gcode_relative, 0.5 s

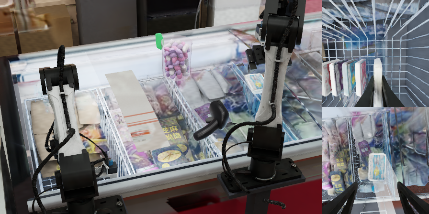R 396 -425 493, 47 -4 -88, -11 -99 -1, 85. L 322 157 174, 1 -36 -93, -100 1 -2, 15. Camera -874 312 1351, 78 -25 -58, -30 -95 0

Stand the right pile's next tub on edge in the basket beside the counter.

T1 G91 G1 X0.0 Y0.0 Z0.0 A0.0 B0.0 C0.0 S85.9
T2 G91 G1 X-0.8 Y-0.6 Z-10.8 A0.0 B0.2 C0.0 S12.7
